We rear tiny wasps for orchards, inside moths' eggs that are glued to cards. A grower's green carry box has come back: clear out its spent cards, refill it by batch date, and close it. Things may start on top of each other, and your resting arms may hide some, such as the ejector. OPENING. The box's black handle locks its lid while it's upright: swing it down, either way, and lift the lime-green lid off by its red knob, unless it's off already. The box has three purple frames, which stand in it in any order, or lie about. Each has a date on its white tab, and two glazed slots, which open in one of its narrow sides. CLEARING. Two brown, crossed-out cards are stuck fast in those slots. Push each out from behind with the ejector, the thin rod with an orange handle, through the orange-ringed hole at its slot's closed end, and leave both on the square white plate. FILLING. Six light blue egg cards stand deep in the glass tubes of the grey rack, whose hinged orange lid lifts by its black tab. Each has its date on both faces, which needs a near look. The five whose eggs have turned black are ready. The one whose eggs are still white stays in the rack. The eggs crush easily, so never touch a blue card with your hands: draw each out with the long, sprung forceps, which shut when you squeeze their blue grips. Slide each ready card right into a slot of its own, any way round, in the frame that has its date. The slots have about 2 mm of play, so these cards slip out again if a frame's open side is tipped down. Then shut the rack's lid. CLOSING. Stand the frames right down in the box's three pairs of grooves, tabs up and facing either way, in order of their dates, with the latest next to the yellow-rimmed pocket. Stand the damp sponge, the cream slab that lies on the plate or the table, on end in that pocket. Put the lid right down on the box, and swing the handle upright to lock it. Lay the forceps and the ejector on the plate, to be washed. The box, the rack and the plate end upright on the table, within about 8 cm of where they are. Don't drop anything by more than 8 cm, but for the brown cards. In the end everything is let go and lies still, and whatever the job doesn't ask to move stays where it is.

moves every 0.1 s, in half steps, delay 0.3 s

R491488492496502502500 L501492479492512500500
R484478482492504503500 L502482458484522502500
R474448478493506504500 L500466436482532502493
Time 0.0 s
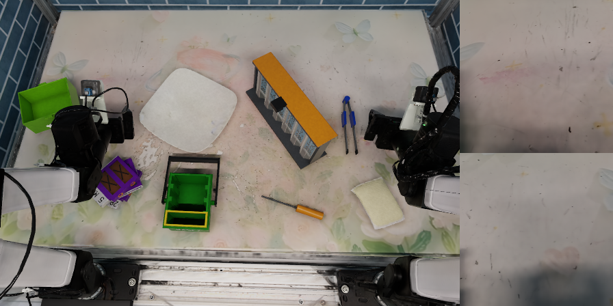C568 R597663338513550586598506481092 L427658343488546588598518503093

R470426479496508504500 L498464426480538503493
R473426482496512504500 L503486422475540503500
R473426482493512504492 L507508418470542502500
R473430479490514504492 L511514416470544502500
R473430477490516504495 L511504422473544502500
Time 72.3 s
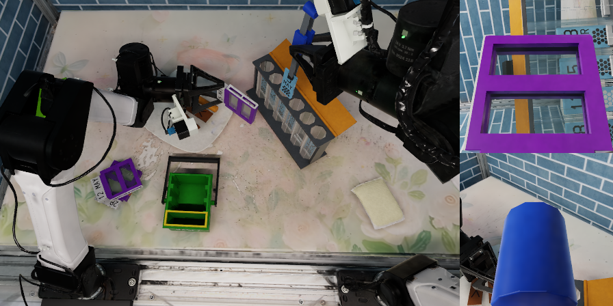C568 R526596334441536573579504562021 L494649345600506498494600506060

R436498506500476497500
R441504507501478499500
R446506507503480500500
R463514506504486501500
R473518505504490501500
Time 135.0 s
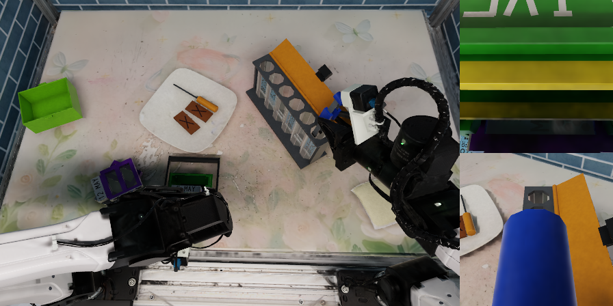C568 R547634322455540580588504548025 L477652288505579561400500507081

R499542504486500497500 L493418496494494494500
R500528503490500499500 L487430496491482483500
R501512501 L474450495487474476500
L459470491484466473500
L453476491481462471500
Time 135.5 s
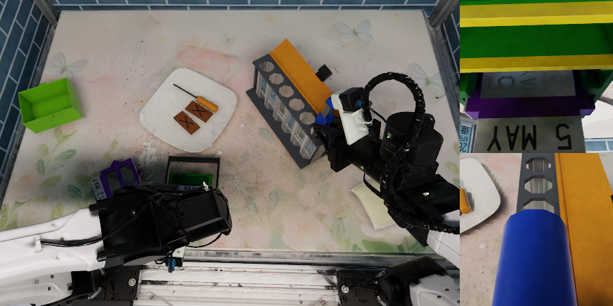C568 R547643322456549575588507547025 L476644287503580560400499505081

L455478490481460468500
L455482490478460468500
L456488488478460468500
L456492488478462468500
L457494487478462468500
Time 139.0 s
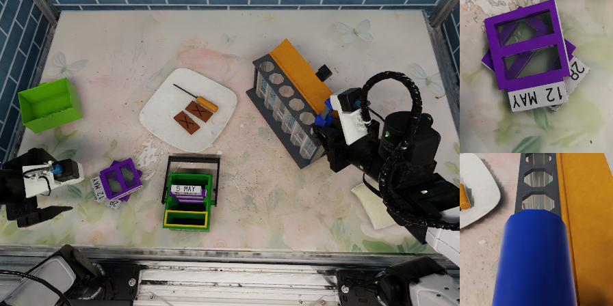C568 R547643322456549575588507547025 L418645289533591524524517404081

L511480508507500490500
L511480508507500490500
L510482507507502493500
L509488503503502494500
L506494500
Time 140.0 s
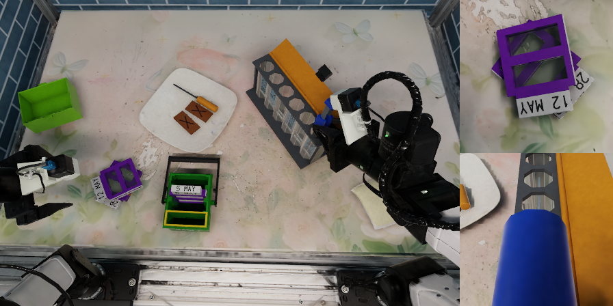C568 R547643323456549575588507547025 L419643290537589527526518405081

L505514513504494487500
L509528525509490476500
L513546529508486466500
L516556529508484460500
L516558529506482459500
L515558531506482459500
L513558527505482466500
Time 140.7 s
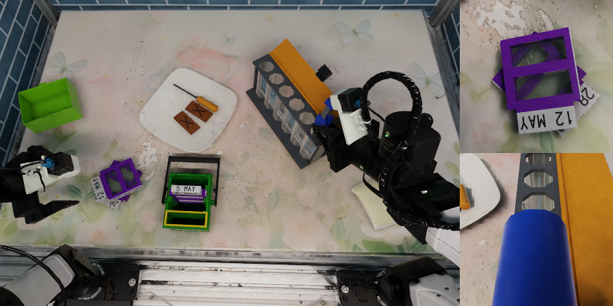C568 R547643323456549575588507547025 L420648293548582529533514407081

L512558522504484470500
L507554513502488480500
L503552508503492489500
L502548504503494494500
L503546503
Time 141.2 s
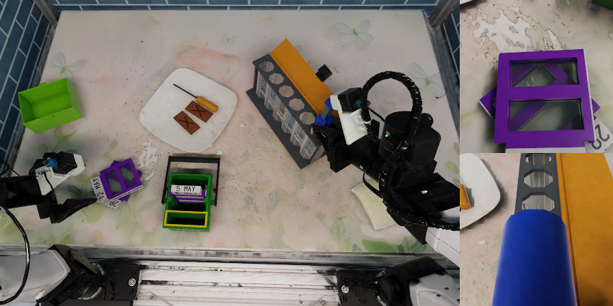C568 R547643323456549575588507547025 L422660296563570533543505410081

L506540497498496496500
L508536494497496494500
L508524494497496494500
L508514494498496496500
L507508496
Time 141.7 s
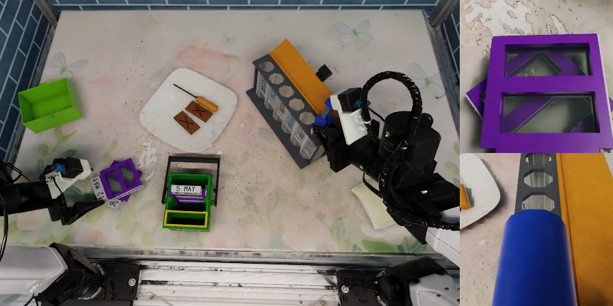C568 R547643323456549575588507547025 L422668296564569534544504410081

L508506494498496496500
L510504493497496494500
L508504491497496494500
L507504493496496496500
L504502496
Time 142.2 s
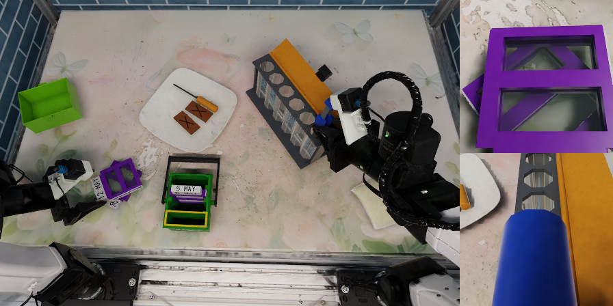C568 R547643323456549575588507547025 L423669296564569534544504410081

L501500499499498499460
L500500500500500500460
L500500500500500500460
L500500500500500500460
L500500500500500500460
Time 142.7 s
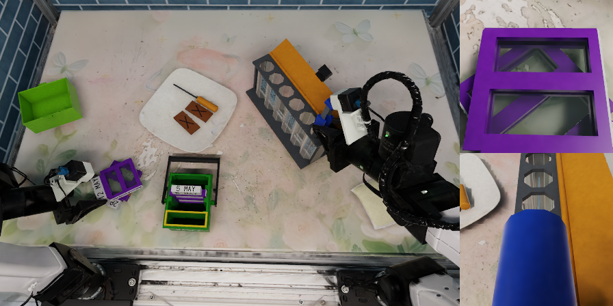C568 R547643323456549575588507547025 L423670296565568535546502411060

L500500500500500500460
L504484496497500497490
L508470491496500496490
L508454491494500494490
L506442494
L497440503500500500490
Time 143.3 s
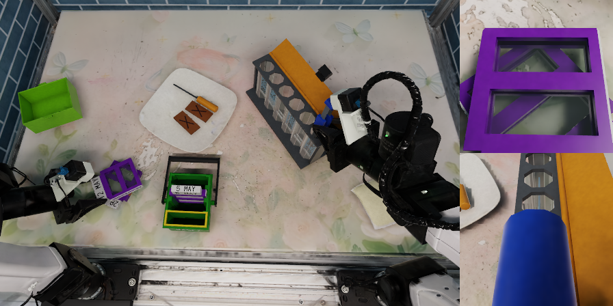C568 R547643323456549575588507547025 L424669295565568534546501411060

L494440506503500503490
L497456503
L500470500
L501482499
L500486500
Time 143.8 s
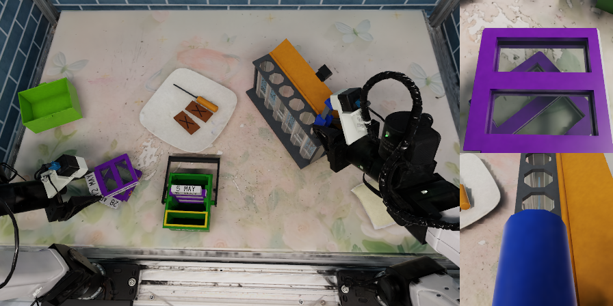C568 R547643323456549575588507547025 L423660296564568535546503411060

L499488501
L497488503
L497488503
L497492503
L499496501
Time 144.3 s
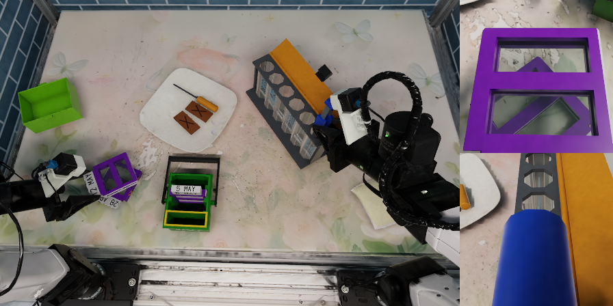C568 R547643323456549575588507547025 L424659295565568534546501411060

hold
hold
hold
R500500500500500500494 L513478504500496494490
R500500500500500500494 L524456507497492489490
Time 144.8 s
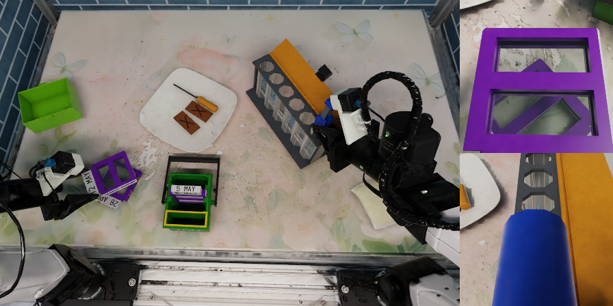C568 R547643323456549575588507547025 L423658295565568534546502411060

R500500500500500500495 L540432510495488482490
L553420514494484475490
L560420513492480468490
L567424514489476462490
L568426518488474458490
L560438519488476461490
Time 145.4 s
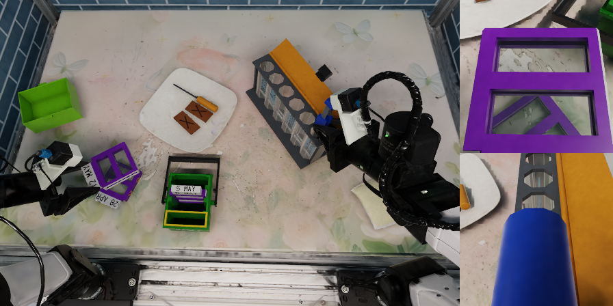C568 R547643323456549575588507547021 L429648297566565538551498414060

R500490497504500498500 L560440521488472461490
R500480497510500498500 L563444527488470458490
R500480497510500498500 L553456526492476465490
R501478496507500498500 L554454530491474461490
R501476496 L555452538491470458490
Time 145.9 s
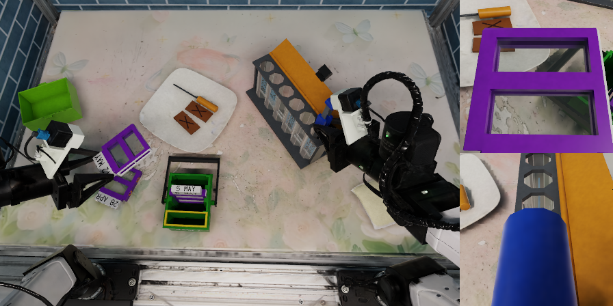C568 R547642322456548576588506547021 L441635298572554543560482422060

R500480494 L545460534495476468490
R498470496 L548452543498472465490
R499460499496500496500 L548448554496466463490
R497444500 L561452555495462462490
R496434502 L559438562499454460490
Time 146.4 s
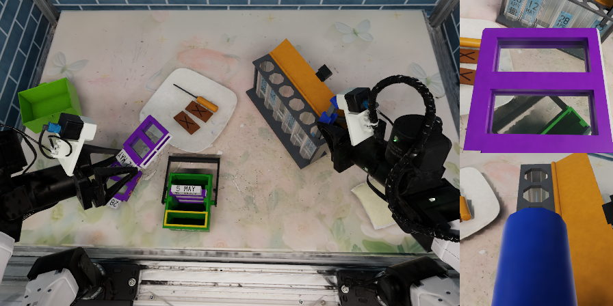C568 R548638321456545578588505547021 L453628298577542548563462432060

R496436499 L557428574505446457490
R496442496497498497500 L554426580508442455490
R496442496 L553426581509438450490
R496440496 L550420584512436447490
R496440496 L550416581513434443490
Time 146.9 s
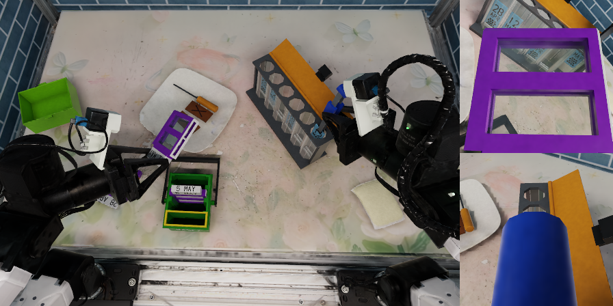C568 R548628322457545578589505546021 L470627299579536550560441447060

R496440496 L550408578516434440490
R497440494 L551406574517434436490
R497436497497500497500 L548400571520434430490
R489428506 L548396568520436427490
R479424516496502496500 L551388565521436423490
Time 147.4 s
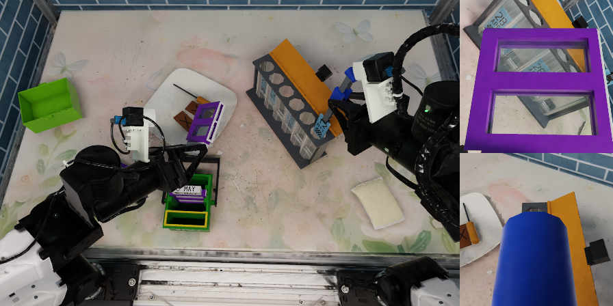C568 R548617322457545578589505546021 L486631305570534563562427470060

R480448515494502497500 L531376557525448430490
R475452517494502497500 L531378552524450429490
R472450520494502497500 L531392546520450427490
R471450519 L529408539517456436490
R475452517 L537428533513458435490
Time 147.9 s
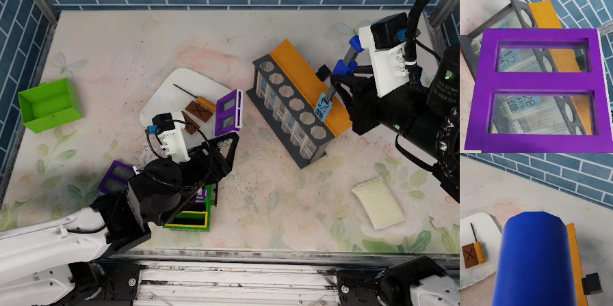C568 R545603325457544579589504546021 L498632311558524578554417486060

R480464512 L538436536511454430490
R469460520496504499500 L552450536508450428490
R458450526496506499500 L553466531506450428490
R469460520497506500500 L522456524509458439490
R465458522497506500500 L508462521510462443490
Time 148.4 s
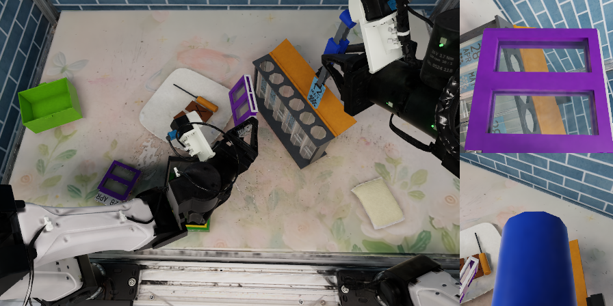C568 R539595329457545578588503547021 L511633315546514588538407495060

R459460525497508500500 L502472518509464447490
R459462522 L503474514508470455490
R448466522499504501500 L507484507506474459490
R447470521499504501500 L504484507506476459490
R440468522 L507488510508476460490
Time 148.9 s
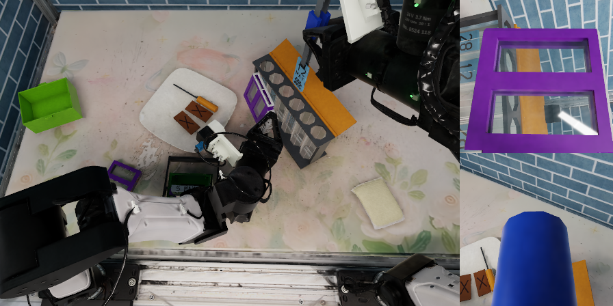C568 R529587334457544579589503546021 L519637319534509594521402501060

R440480520503502503500 L499484504508480466490
R449492515 L490474502508482472490
R463494512503502503500 L486464500509484473490
R473494513506502506500 L487462499509486473490
R483494512509502505500 L487464499509486476490
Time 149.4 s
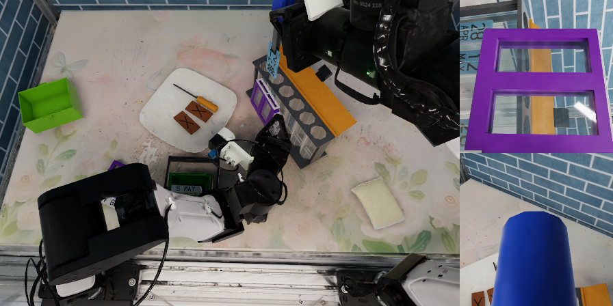C568 R518586337457545578588504547021 L522641320529507595513401504060

R486496509509502505500 L489466497508488477490
R489508503 L490468499508488480490
R493508502501500501500 L492474500508492483490
R494506500 L493480502505494486490
R496504499 L496486502504498490490
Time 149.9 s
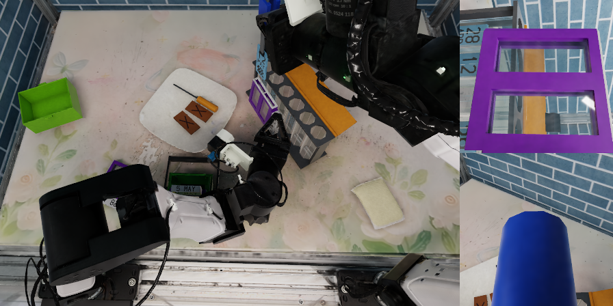C568 R515588338457544578588504547021 L521639319526504597508400502060

R497508497 L499490501
R498504496501500501500 L500494500
R498490496
R498480496504500504500
R498480496504500504500
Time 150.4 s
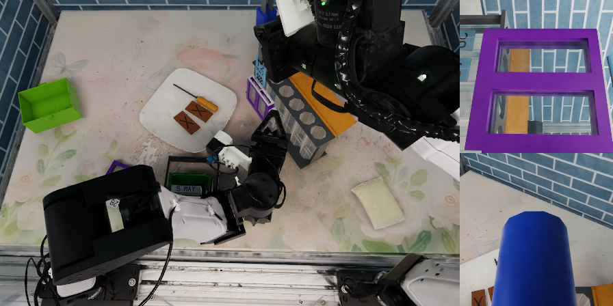C568 R515594338457547577588503547021 L520636320523500597500400500060

R498480496504500504500
R498480496504500504500
R498480496504500504500
R497480497504500504500
R497484497
R497488500
R499490501
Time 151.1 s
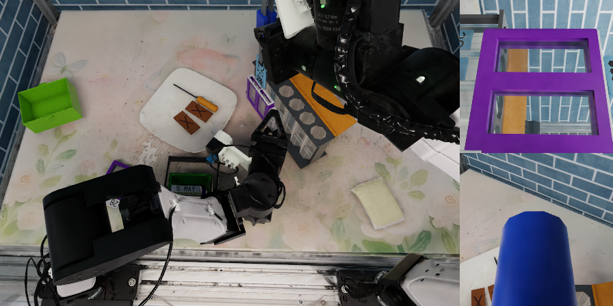C568 R515593338457546578588504547021 L520636320523500597500400500060

R500492500
R500494500
R501494501
R501494501
R501494501
R501494501
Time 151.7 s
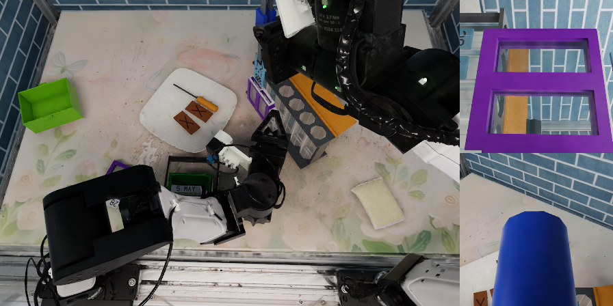C568 R515592338456545578588504547021 L520636319523500597501400500060

R501494501
hold
hold
hold
hold
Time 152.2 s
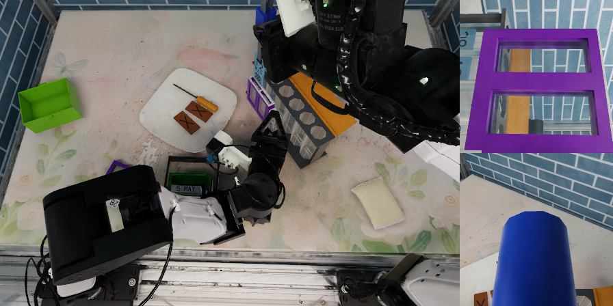C568 R515591338456544578588504547021 L520637319523500597502400500060

hold
R500498500503502503500
R501494501507502504500
R503496500509502505500
R503506497507502504500
R504526496
R501536496499502499500
R500536497
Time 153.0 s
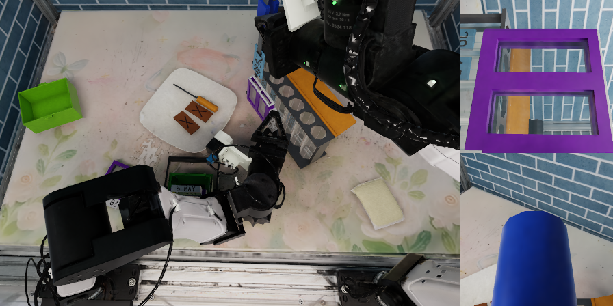C568 R515587338456538581589505546021 L520637319523500597502400500060

R497532497
R497528497
R497528497
R496530496
R496530496
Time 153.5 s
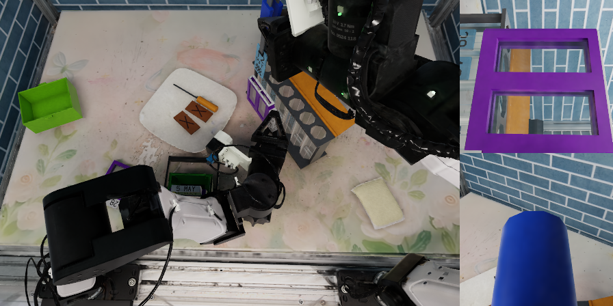C568 R516588338456536582589505545021 L520637319523500597502400500060

R496526496
R496516499
R499508501
R499504501
R499504501
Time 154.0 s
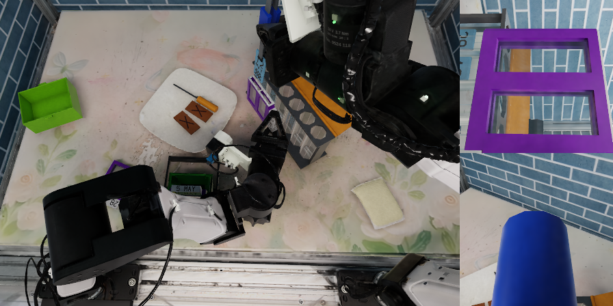C568 R516591337456538581589504546021 L520637319523500597502400500060

hold
R500504500
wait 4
R497508503
R496514507497500497500
R495518509
R493522510494500497500
R490528513494500497500
R489530514493500496500
R489528514496500496500
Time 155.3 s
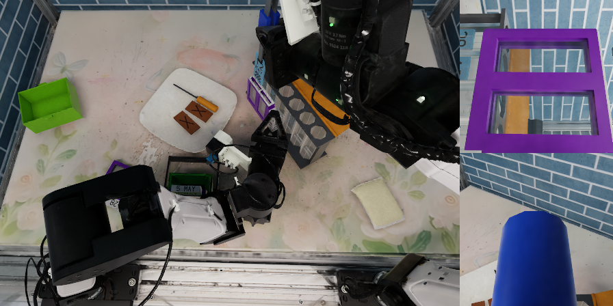C568 R515592337457539581589504545021 L520636319523500597502400500060

R490526513
R492524511
R493528510
R495534509501500501500
R496538507
